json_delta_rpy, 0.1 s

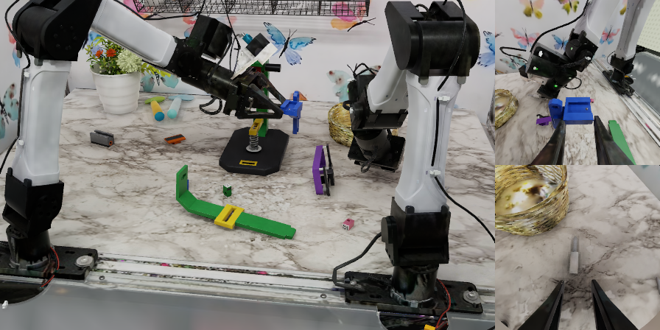R 386 -286 29, 63 -26 -73, -36 -93 3, 38. L 279 -75 189, -21 -94 -28, -97 23 -1, 35. Camera -722 -154 617, 87 12 -48, 14 -99 0

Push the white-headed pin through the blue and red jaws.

{"right": {"grip": 0.41}, "left": {"grip": 0.26}}
